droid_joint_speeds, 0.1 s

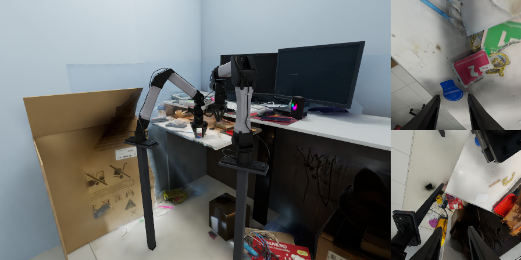R joints 44 91 81 -78 0 -51, 199 -106 158, -1 2 -100, 100 10 0, 42. L joints -47 114 76 -50 1 -89, 247 48 15, 0 -1 -100, 67 -74 0, 44. Camera -828 -527 450, 83 46 -31, 48 -88 -2

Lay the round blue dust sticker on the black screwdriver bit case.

[0.00, 0.00, 0.00, 0.00, 0.00, 0.00, 0.54, 0.01, 0.00, 0.02, -0.02, 0.00, 0.01, 0.51]
